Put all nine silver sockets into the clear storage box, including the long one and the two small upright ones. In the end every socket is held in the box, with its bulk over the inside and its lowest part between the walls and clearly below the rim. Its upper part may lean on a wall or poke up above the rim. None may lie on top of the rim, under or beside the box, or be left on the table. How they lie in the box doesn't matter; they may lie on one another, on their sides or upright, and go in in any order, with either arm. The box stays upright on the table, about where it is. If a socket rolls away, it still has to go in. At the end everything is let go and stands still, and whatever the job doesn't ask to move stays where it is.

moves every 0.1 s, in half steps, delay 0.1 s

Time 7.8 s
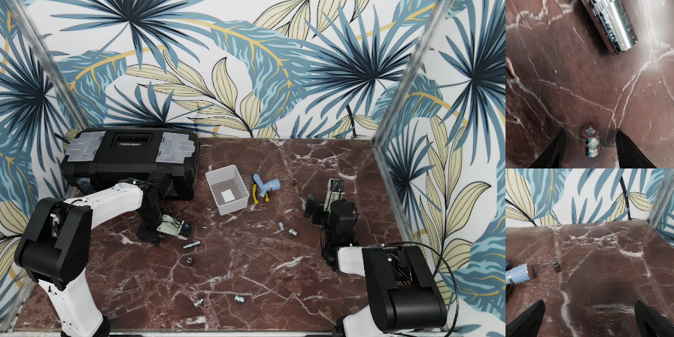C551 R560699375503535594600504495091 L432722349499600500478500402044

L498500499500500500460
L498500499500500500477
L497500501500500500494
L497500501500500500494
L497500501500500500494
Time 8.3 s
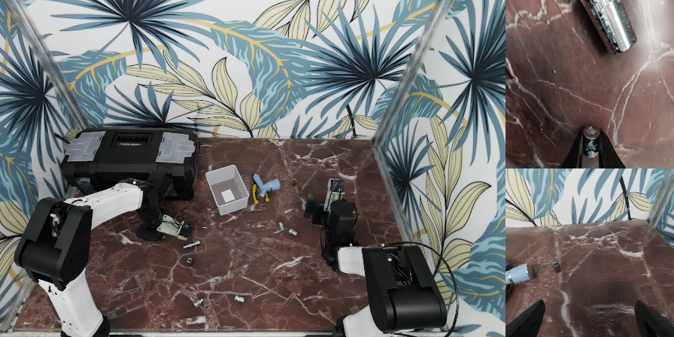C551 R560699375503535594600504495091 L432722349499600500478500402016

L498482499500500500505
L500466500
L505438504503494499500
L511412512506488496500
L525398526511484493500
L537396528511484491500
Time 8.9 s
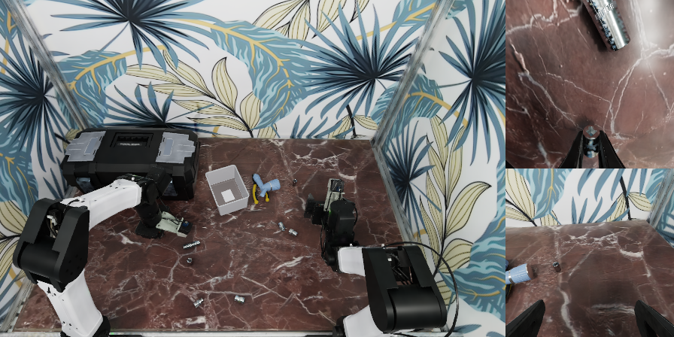C551 R560699375503535594600504495091 L433715351499600501482501402016

L552408528508484490500
L559420527503482491500
L564430530502480488500
L565442531499480489500
L564450529498480489500
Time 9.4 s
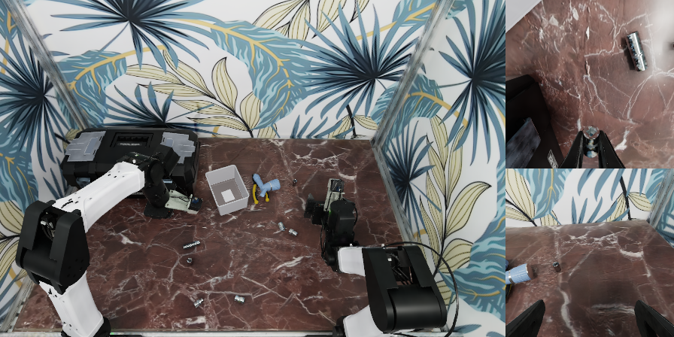C551 R560699375503535594600504495091 L445700360503600509491509401016

L566448529498480489500
L565446531499480489500
L565444531499480489500
L566446529498480489500
L564446529498480489500
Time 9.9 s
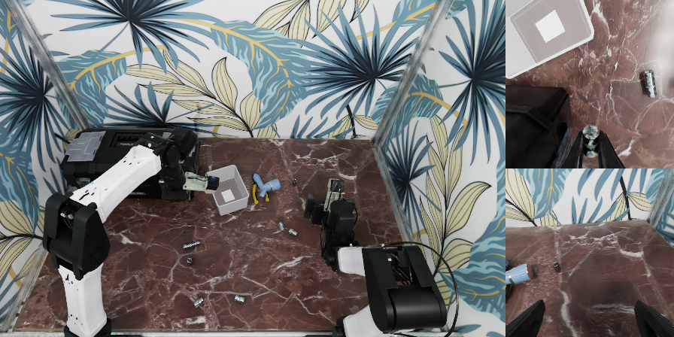C551 R560699375503535594600504495091 L456691369507599512501512401016

L564448529503480486500
L562448528506482483500
L566450529513482475500
L570452537521482471500
L576460543525482464500
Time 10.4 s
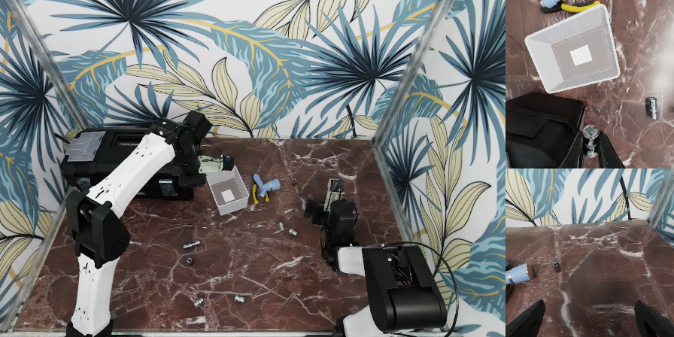C551 R560699375503535594600504495091 L468683376515597519514517402016

L586458557533482461500
L590468563533484459500
L592472566533484459500
L581492560526484462500
L568512553519484469500
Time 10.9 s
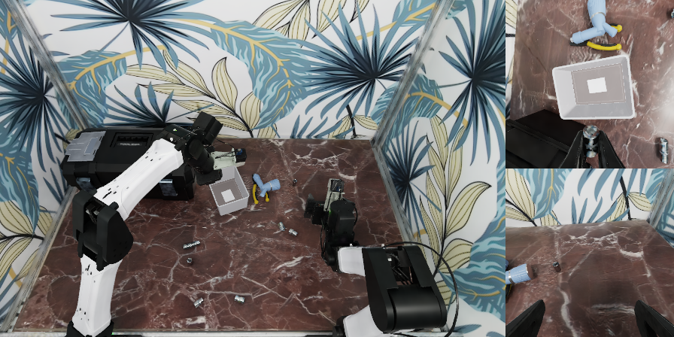C551 R560699375503535594600504495091 L480685383526591532525526407016

L549538540508484477500
L536558531499486485500
L528572522491486490500
L524574517488486492500
L521568514490486492500
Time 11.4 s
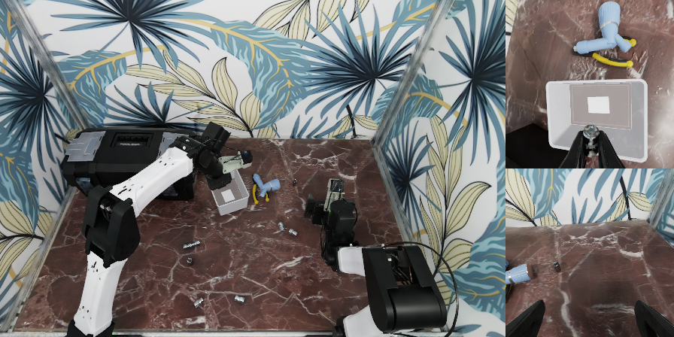C551 R560699375503535594600504495091 L484699386526592531535521409016

L519556511492488493500
L518544510494490494500
L519522513498494493500
L519516513500496494500
L519512513501496492500
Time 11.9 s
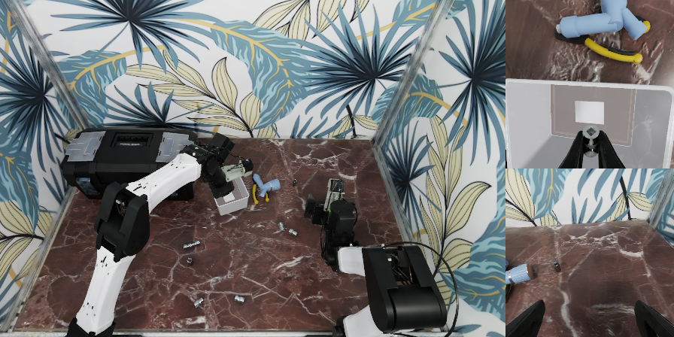C551 R560699375503535594600504495091 L484710386523594525541514410016

L521510514503496492500
L521510514503496492500
L519508513503498492500
L519510513502498494500
L517510512500498494500
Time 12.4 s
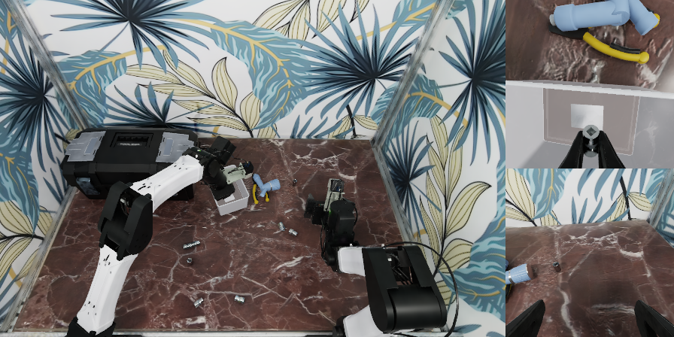C551 R560699375503535594600504495091 L484714386522595523543512410016

L519510513500498494500
L519500513503498492500
L520488515505500491500
L520480515507500492500
L520480515507500492500
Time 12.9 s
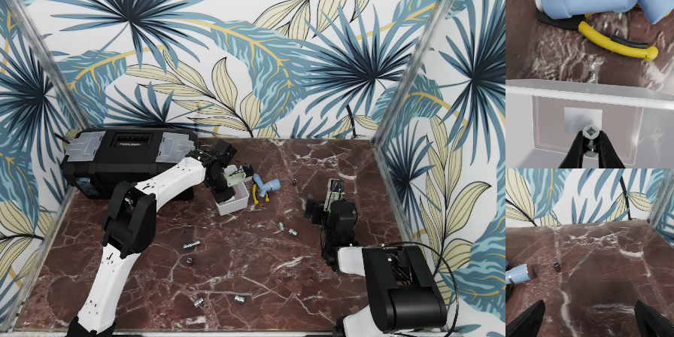C551 R560699375503535594600504495091 L484718386521595521544510411016

L520480515507500492500
L520480515507500492500
L519482513507500492500
L514488509505500493500
L509494505
L503496503
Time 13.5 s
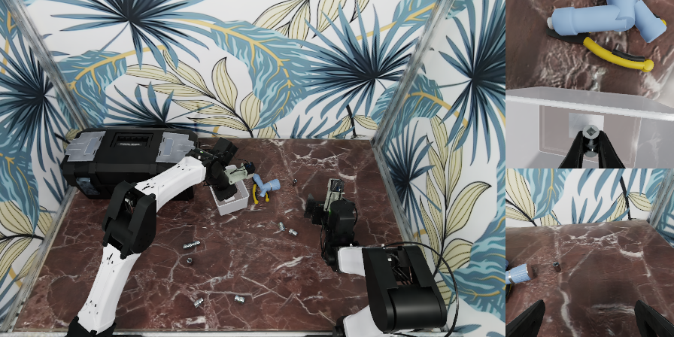C551 R560699375503535594600504495091 L486716387524594524544511411016

L501496503
hold
hold
hold
R490506492496500499461 L498500499500500500514
R482510485493498495461 L498500499500500500511
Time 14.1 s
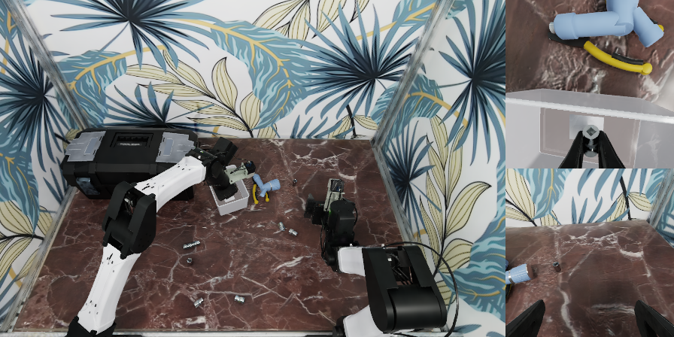C551 R560699375503535593600503495074 L486715388524594524544511411020

R475516481481494489479 L498482499503500499507
R474514476470492481500 L498464499505500498500
R478510478462490474500 L498436499509500493500
R479506482460488474500 L498408499514500490500
R479512480457486472500 L498382499517498487500
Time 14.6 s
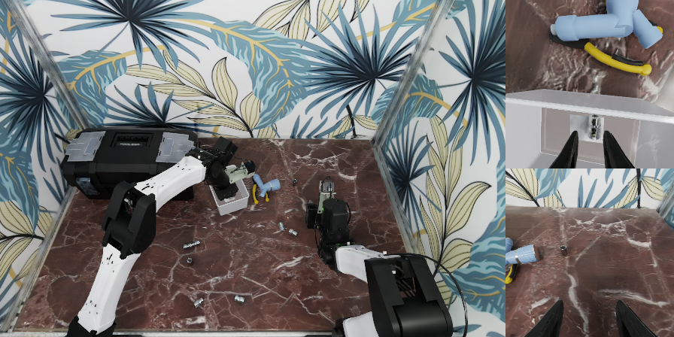C551 R555701372501549587600495502053 L487712388526593526544512411028

R480522472452484473500 L496372499518496485500
R480524468450482472500 L489382490509486486500
R480520466450480472500 L482394479499478485500
R480520466452478475500 L468414459486472493500
R480524466450476474500 L455424440475468498500
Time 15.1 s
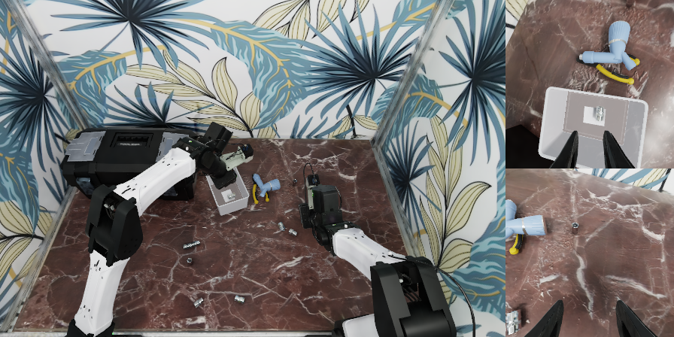C551 R549703368501572569597482518053 L486692387531589533553512416028

R480530461449476476500 L441442427472466503500
R478530461448474478500 L429460416468466506500
R478524459450472480500 L417476421474464502500
R476522460449470482500 L407490426477464500500
R474520459450468487500 L396494447482462496500
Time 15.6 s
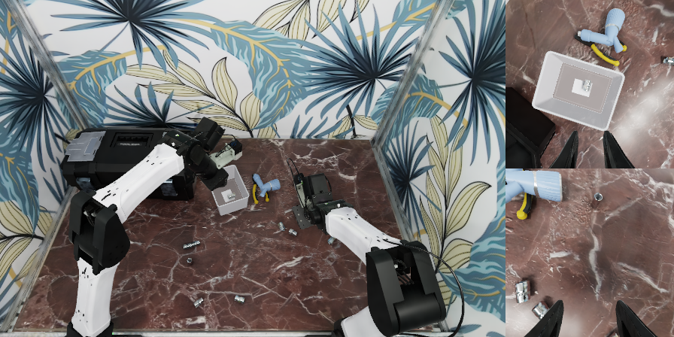C551 R546707365502587550591478535053 L477687375526593524567500426028

R471520456449468489500 L396488470487462494500
R471520454448466491500 L400488484491464490500
R470518453448466492500 L404488490493466489500
R470516452447464494500 L408492485493466489500
R471514450446464496500 L409494477493466489500
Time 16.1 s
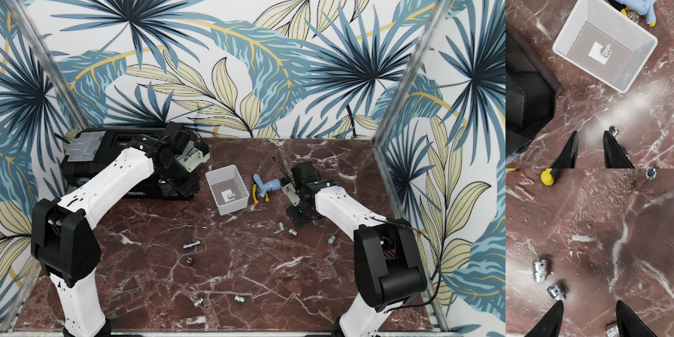C551 R541710362501597522581486558053 L455687371525594522584491446028

R470514447448466497500 L414496468493468489500
R467516442449466499500 L416498462493468489500
R473510448462476500500 L417500459495468490500
R483504456472484501500 L418504457495468490500
R492498468483490500500 L418506455493468491500
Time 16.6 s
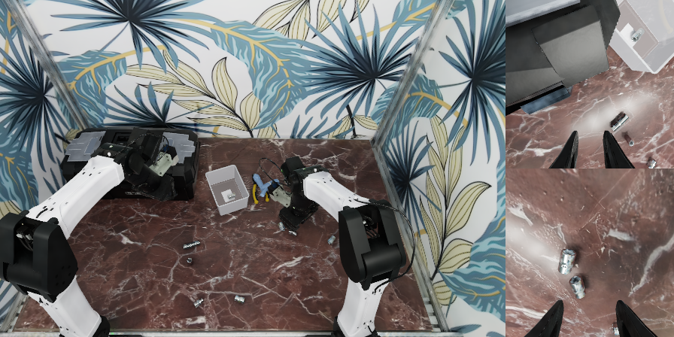C551 R537713357500600504572497570053 L440689366525594522592484464028

R495496477487494502500 L420506455493468491500
R493496483489496501500 L420508455493468491500
R493496483491496501500 L421508452493468491500
R494498487493496502500 L421508452493468491500
R496500488494498500500 L421508452493470489500
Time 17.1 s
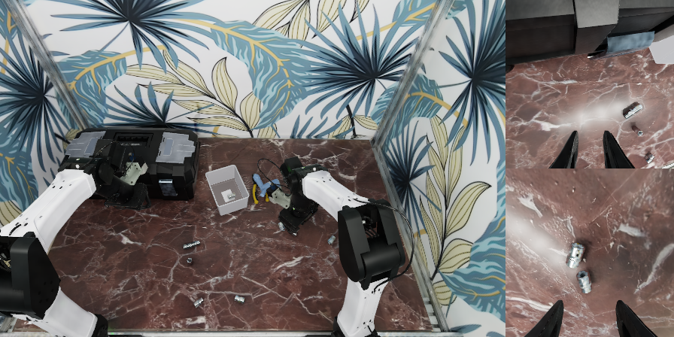C551 R536712355500600500570500571053 L421691358525594523597477489028

R498500493 L448506461494480492500
L456508462494482494500
L462508462494484494500
L457508458492484493500
L466506465493486495500
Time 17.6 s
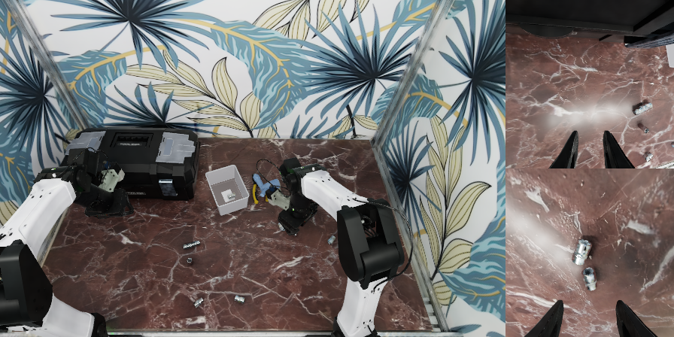C551 R536712354500600498570501572053 L411692354526593525596473503028

L476506466493492495500
L483506464493494495500
L477506462493494495500
L479506463494494498500
L485506465494496498500
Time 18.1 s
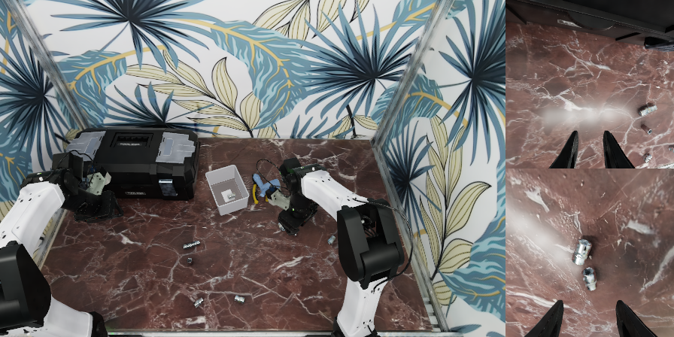C551 R536712354500600498570501572053 L406693353526593526595471509028

L486506466494498498500
L486506466494498498500
L485506465492498497500
L492504468492500497500
L497504472494502498500
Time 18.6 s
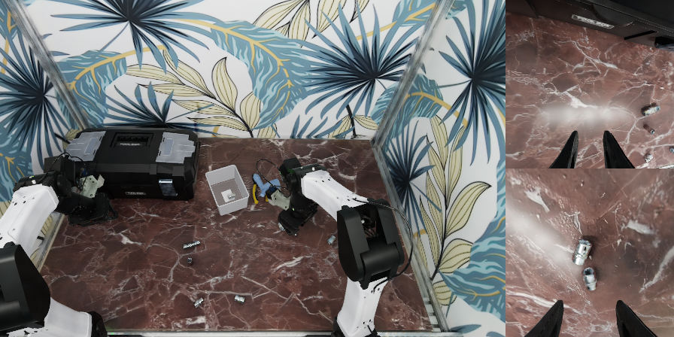C551 R536712354500600498570501572053 L403693351526593526595470513028

L503504473494502498500
L503502473
L503502473
L502502475
L502502477
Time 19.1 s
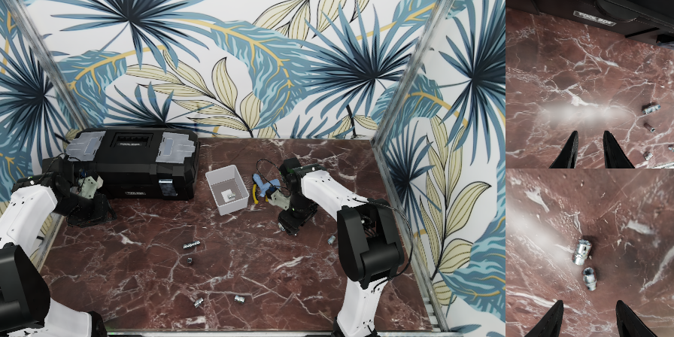C551 R536712354500600498570501572053 L403693350526593525595470513028

L501502485
L501502492
hold
hold
hold
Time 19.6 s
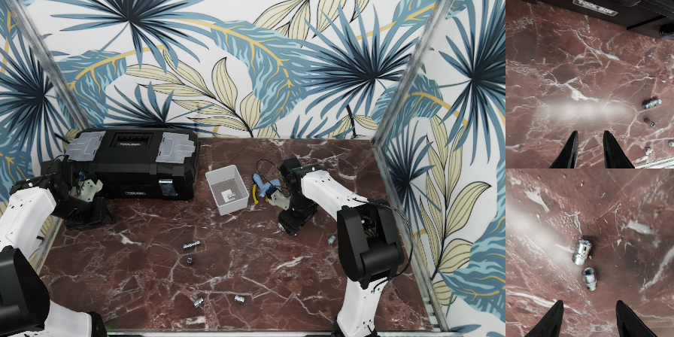C551 R536712355500600499570501572053 L403694348527594523595470513028

hold
R500518500500496500500
R502532501500492500500
R503542497500488500500
R505536491498490499500
R506532489498492499500
R505528491498494499500
R505530491498494499500
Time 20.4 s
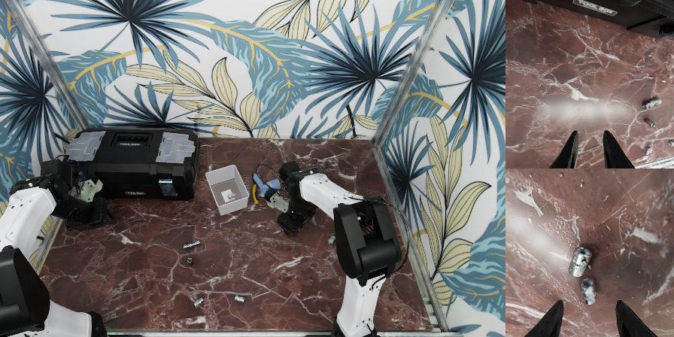C551 R536717355499600500568501573053 L403694348527594523595470513028

R506532489496494499500
R506530487496496499500
R506530487
R506528487
R506522487
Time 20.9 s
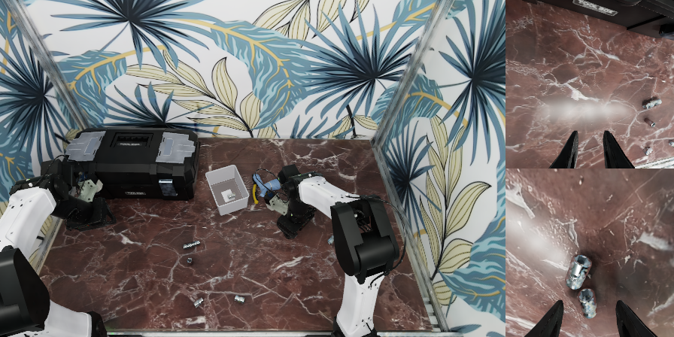C551 R536721355499600500567501574053 L403694348527594523595470513028

R508516488
R508512488
R509512486
R509512486496496499500
R508512484496496499500
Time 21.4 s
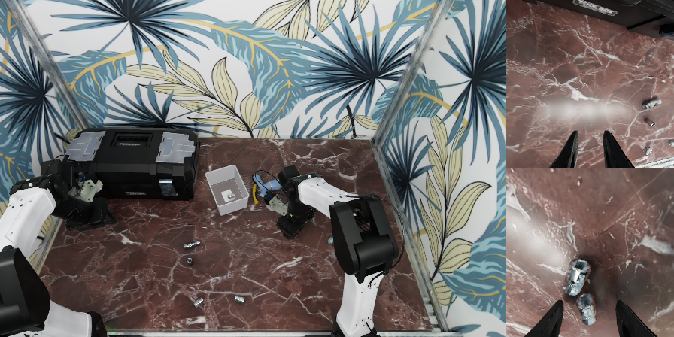C551 R536722355499600500567500574053 L403694348527594523595470513027

R506508487
R506502494
hold
hold
hold
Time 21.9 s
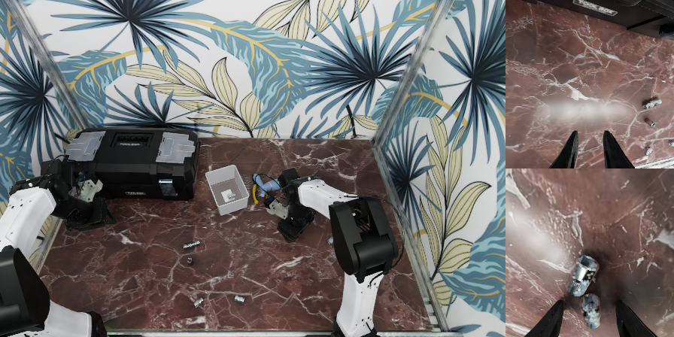C551 R536723354500600498566502575053 L403694348527594523595470513027

R500498500500500500460
R500498500500500500460
R499496502500500500476
R499496502500500500493
R499496502500500500494
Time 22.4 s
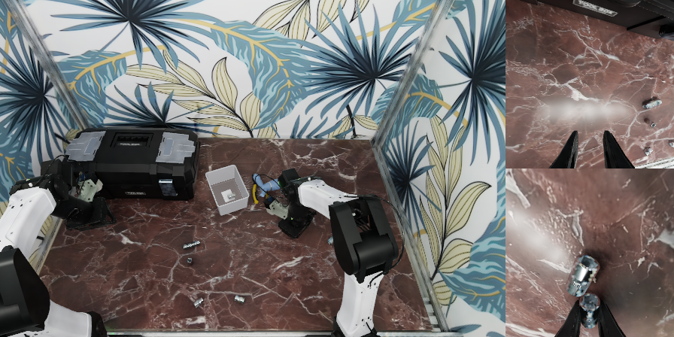C551 R536723354500600498566502576017 L403693348527594523595470513027

R499498504502500501494
R499480504502502501504
R499464504
R493436508505508504500
R487412513509512505500
R473404522513516506500
R461410527512520508500
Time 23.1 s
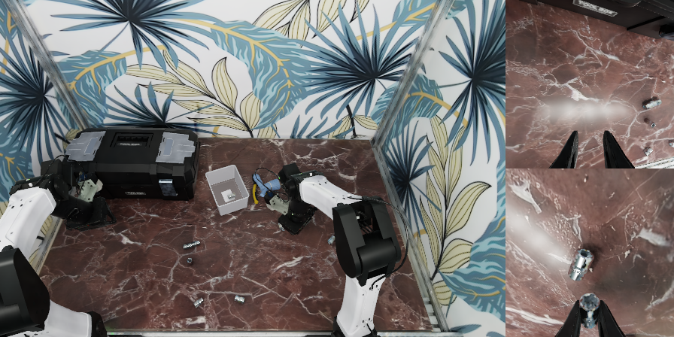C551 R535712357498600503569499573017 L403693348527594523595470513027

R447428530508520507500
R437442529506520508500
R433456534504520508500
R433472536500522506500
R430484537500522506500
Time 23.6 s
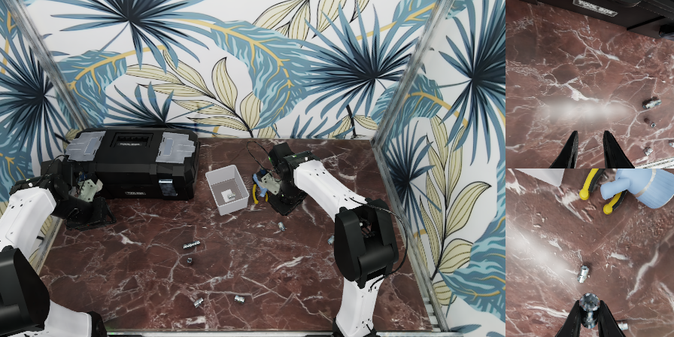C551 R524701365495599511574497567017 L403693348527594523595470513027

R428488536502522507500
R427492538502522507500
R427496545504522508500
R426500548504524508500
R427504547504524508500
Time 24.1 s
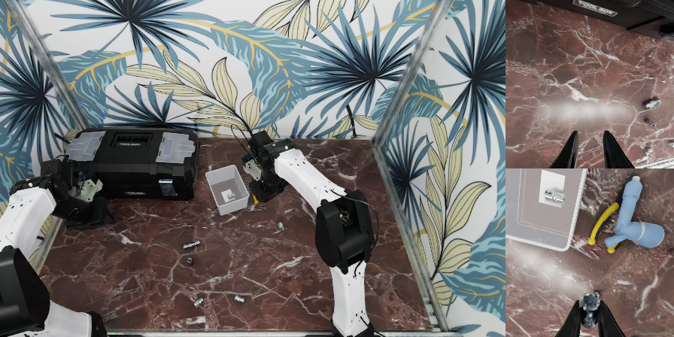C551 R510699375491598515581498559017 L403693348527594523595470513027

R427506547504522508500
R427506547504522508500
R427506547506522508500
R429508545506522506500
R429508545511522510500
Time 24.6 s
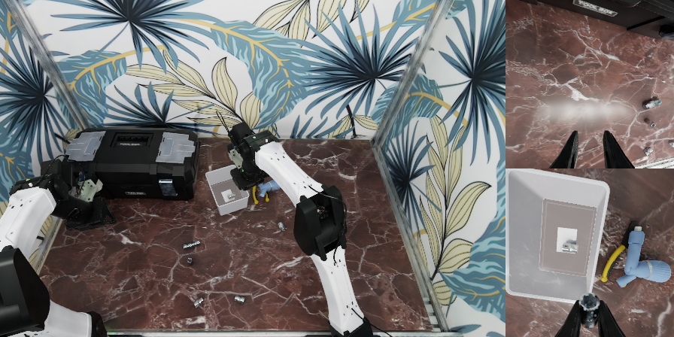C551 R496699385486597521586501551017 L403694348527594523595470513027

R429510545516522514500
R431520546519522517500
R425524557524520521500
R440520551521516518500
R453536543514516513500
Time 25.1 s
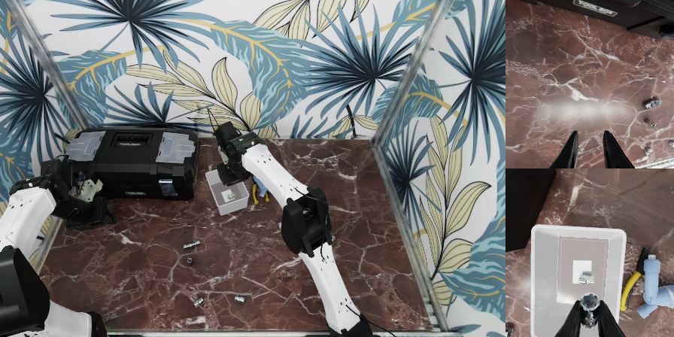C551 R484701392481593531590504543017 L403694348527594523595470513027

R465548532507516509500
R472556526504514506500
R476546519503512503500
R478542514501510503500
R482536511501508503500
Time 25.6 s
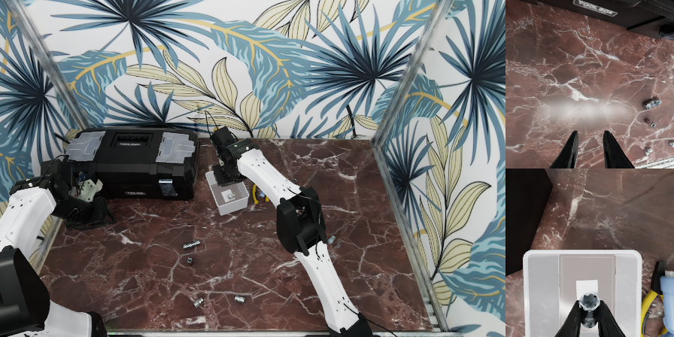C551 R482709395481593533593506537017 L403694348527594523595470513027

R483534511501508503500
R483532511502508501500
R484532509500508500500
R484530509500506500500
R485526507502506501500
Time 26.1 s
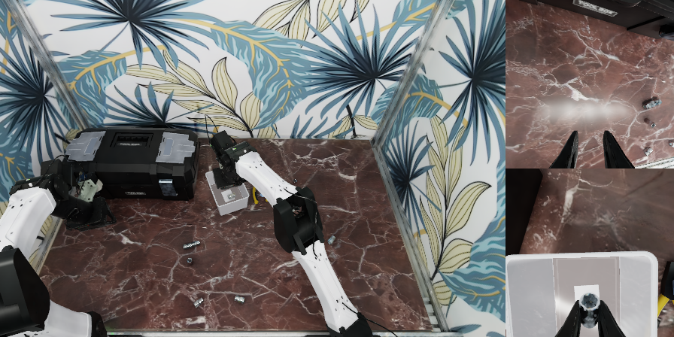C551 R482714395482593531594507535017 L403694348527594523595470513027

R487522506
R488516504
R488516504
R488516504
R488514504
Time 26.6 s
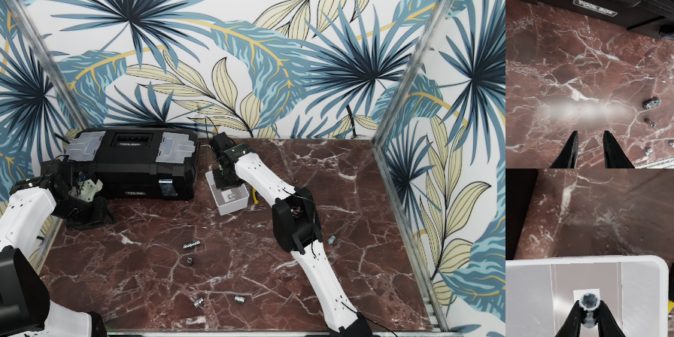C551 R481714395482593531594507534017 L403694348527594523595470513027

R488514504
R488514504
R493514502
R497512501
R501504503
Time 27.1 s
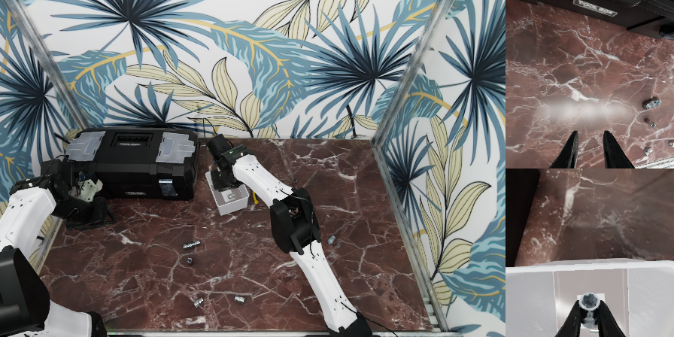C551 R480716396482593532594506533017 L403694348527594523595470513027

hold
hold
hold
hold
R502498501498500499514
R502498501498500499511
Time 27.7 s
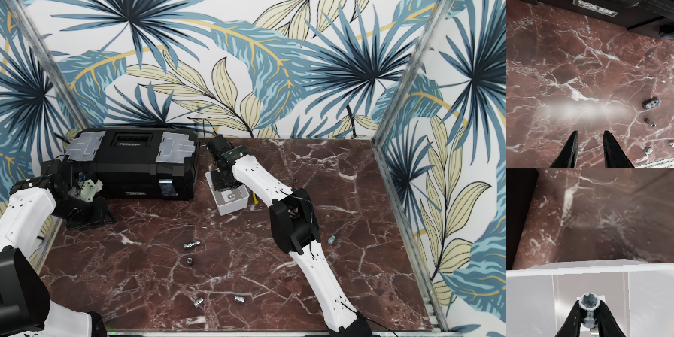C551 R480716396482593533594506533020 L403693348527594523595470513027

R502498501498500499507
R503496499
R503494499
R502496501
R502480501501498503500
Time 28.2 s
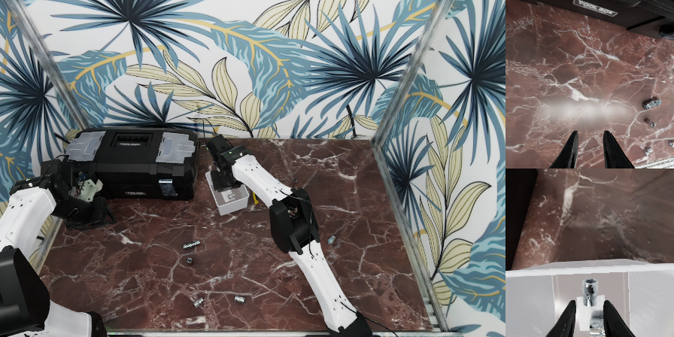C551 R480716396483593532594506533028 L403693348527594523595470513027

R502466501505498504500
R501442496509490503500
R500414494514484503500
R504396476511480499525
R504382457506476496524
